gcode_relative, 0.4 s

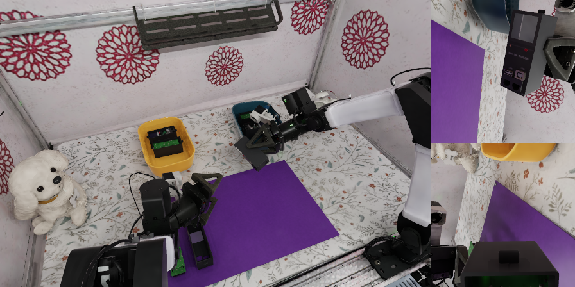R 377 -50 121, 10 93 -37, 26 -38 -89, 40. L 276 107 121, 41 -88 -23, 6 -23 97, 84. Camera -80 239 651, 67 -25 -69, -36 -93 0

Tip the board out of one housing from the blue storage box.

T1 G91 G1 X-18.8 Y20.8 Z-6.5 A13.4 B13.1 C-7.2 S0.0
T2 G91 G1 X10.9 Y-14.1 Z-12.7 A-4.2 B3.4 C-1.4 S84.0
